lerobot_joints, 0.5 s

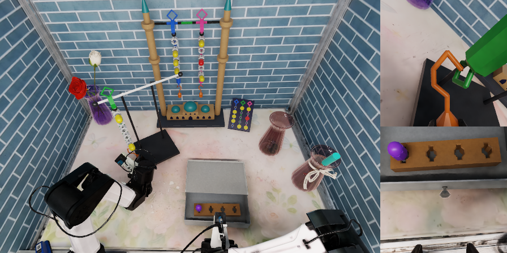R joints 101 83 52 -69 32 108, 51 -104 105, 55 -5 -83, -7 -100 1, 38. L joints -32 107 30 51 -48 -57, 388 213 79, 90 32 -29, 43 -70 58, 17. Camera -89 -39 847, 65 3 -76, 1 -100 -3
{"right_j1.pos": 101.3, "right_j2.pos": 82.6, "right_j3.pos": 51.7, "right_j4.pos": -69.5, "right_j5.pos": 32.2, "right_j6.pos": 108.1, "right_grip.pos": 41, "left_j1.pos": -31.7, "left_j2.pos": 106.6, "left_j3.pos": 29.8, "left_j4.pos": 51.4, "left_j5.pos": -48.3, "left_j6.pos": -56.6, "left_grip.pos": 19}

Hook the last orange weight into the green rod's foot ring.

{"right_j1.pos": 101.3, "right_j2.pos": 82.6, "right_j3.pos": 51.7, "right_j4.pos": -69.5, "right_j5.pos": 32.2, "right_j6.pos": 108.1, "right_grip.pos": 42, "left_j1.pos": -33.5, "left_j2.pos": 106.5, "left_j3.pos": 29.8, "left_j4.pos": 50.8, "left_j5.pos": -46.5, "left_j6.pos": -57.0, "left_grip.pos": 12}
